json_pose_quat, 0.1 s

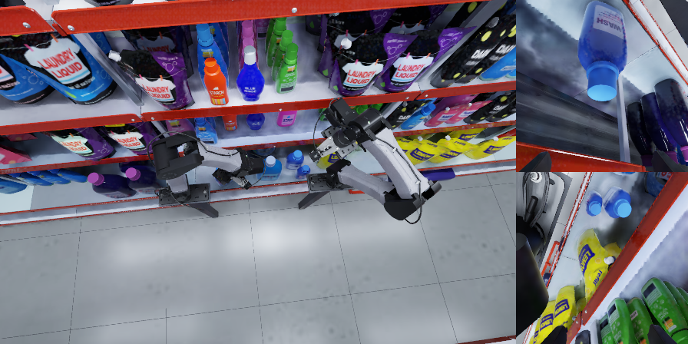R 98 -277 504, 22 -4 -98, 86 48 17, 65. L 101 140 320, 33 34 -88, -72 69 -1, 79. Camera -215 23 1288, 28 -2 -96, -9 -100 0
{"right": {"position": [0.098, -0.277, 0.504], "rotation": [0.105, 0.511, 0.852, 0.038], "gripper": 0.065}, "left": {"position": [0.101, 0.140, 0.320], "rotation": [0.227, -0.382, 0.891, 0.095], "gripper": 0.079}}

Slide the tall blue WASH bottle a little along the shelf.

{"right": {"position": [0.106, -0.262, 0.520], "rotation": [0.106, 0.502, 0.853, 0.098]}, "left": {"position": [0.104, 0.146, 0.288], "rotation": [0.264, -0.373, 0.883, 0.109], "gripper": 0.078}}
